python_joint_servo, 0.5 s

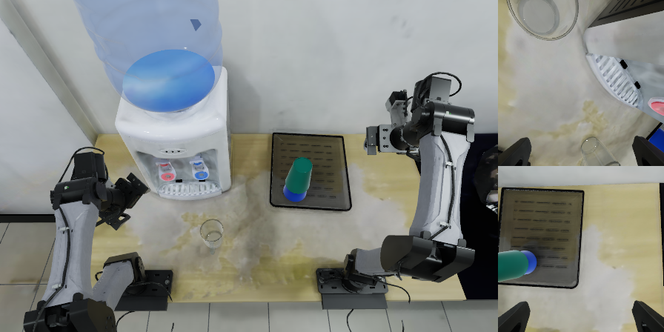R joints -14 77 98 -84 -4 -12, 275 -364 305, 45 -2 -89, -3 -100 1, 92. L joints 12 51 50 -69 17 -40, 186 304 161, 38 -20 -90, 68 -61 42, 91. Camera -180 2 916, 54 -2 -84, -1 -100 1
right.servo_j([-0.244, 1.344, 1.710, -1.467, -0.078, -0.201])
right.gripper.move(0.092)
left.servo_j([0.206, 0.884, 0.873, -1.204, 0.293, -0.703])
left.gripper.move(0.091)

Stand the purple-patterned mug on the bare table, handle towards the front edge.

left.servo_j([0.687, 1.223, 1.004, -1.149, 0.435, -0.951])
left.gripper.move(0.092)
